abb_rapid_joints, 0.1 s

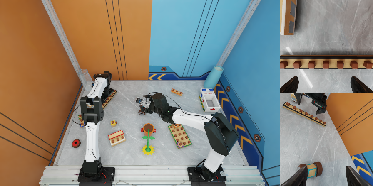R joints 42 102 64 13 0 -41, 389 42 170, 68 59 -43, 71 -38 60, 65. L joints -2 139 129 -74 -13 -65, 495 328 68, 10 22 -97, 90 -44 -1, 89. Camera -135 58 871, 65 1 -76, 0 -100 -1
T_ROB_R: MoveAbsJ [41.8,101.6,63.7,12.5,0.5,-40.8], vmax, fine, tool0;
T_ROB_R: g_MoveTo 65.1;
T_ROB_L: MoveAbsJ [-2.0,139.1,128.8,-74.3,-12.9,-64.8], vmax, fine, tool0;
T_ROB_L: g_MoveTo 88.7;

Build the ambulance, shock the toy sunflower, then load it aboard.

T_ROB_R: g_MoveTo 65.8;
T_ROB_L: MoveAbsJ [-2.1,139.2,127.6,-73.1,-13.1,-64.8], vmax, fine, tool0;
T_ROB_L: g_MoveTo 89.1;
